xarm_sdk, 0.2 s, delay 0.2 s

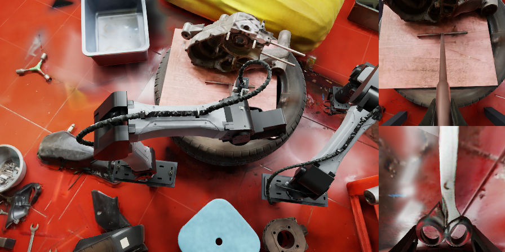R 405 -472 73, 1 1 -100, -100 0 -1, 67. L 168 -8 395, 61 -2 -80, -4 -100 -1, 18. Camera -142 80 1066, 36 4 -93, 12 -99 0
right.set_servo_cartesian([404.7, -471.5, 73.1, -179.5, 0.7, -90.1])
right.set_gripper_position(607)
left.set_servo_cartesian([168.0, -8.3, 394.9, -179.5, -37.3, -2.4])
left.set_gripper_position(163)

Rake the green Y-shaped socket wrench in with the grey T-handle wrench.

right.set_servo_cartesian([404.2, -470.9, 71.2, -179.6, 0.7, -90.1])
right.set_gripper_position(569)
left.set_servo_cartesian([172.7, -8.0, 399.1, -179.3, -39.3, -2.0])
left.set_gripper_position(116)
